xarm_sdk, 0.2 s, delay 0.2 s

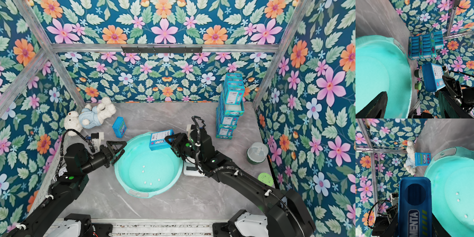R 303 -27 240, 56 76 -35, -14 -32 -94, 33. L 290 168 210, 64 -73 -24, -3 -34 94, 69. Camera -112 -61 905, 63 -1 -78, -1 -100 0
right.set_servo_cartesian([303.3, -27.4, 239.9, -110.2, -4.1, -34.8])
right.set_gripper_position(303)
left.set_servo_cartesian([289.9, 168.0, 209.6, 104.2, -13.8, 38.1])
left.set_gripper_position(629)

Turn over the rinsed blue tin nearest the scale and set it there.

right.set_servo_cartesian([319.5, -84.4, 222.2, -131.9, -9.6, -44.4])
right.set_gripper_position(209)
left.set_servo_cartesian([337.2, 192.2, 196.5, 118.5, -27.2, 28.9])
left.set_gripper_position(633)
